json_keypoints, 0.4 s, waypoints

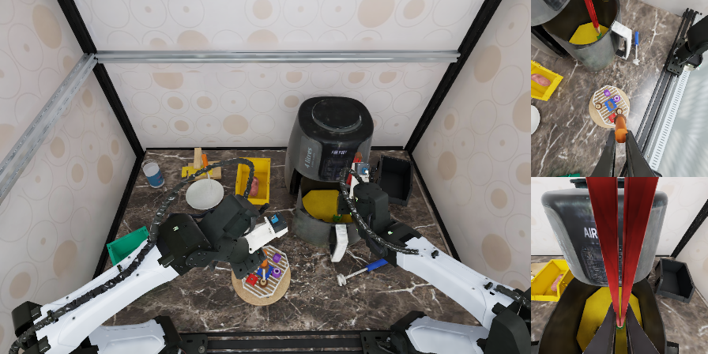R 368 -194 230, 93 -2 -38, -1 -100 1, 12. L 156 60 258, 24 -51 -82, -91 -42 1, 14. Camera -121 58 884, 63 -2 -78, -2 -100 1
{"right": {"points": [256.8, -191.6, 275.3, 368.2, -177.8, 230.0, 367.7, -209.4, 230.4]}, "left": {"points": [127.9, 121.7, 357.3, 140.7, 52.6, 258.5, 171.8, 67.2, 258.3]}}

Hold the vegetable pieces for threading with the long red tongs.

{"right": {"points": [260.6, -189.8, 263.9, 373.1, -181.3, 221.8, 372.9, -201.3, 221.9]}, "left": {"points": [128.7, 120.7, 346.4, 149.3, 54.9, 247.7, 167.4, 63.5, 247.7]}}
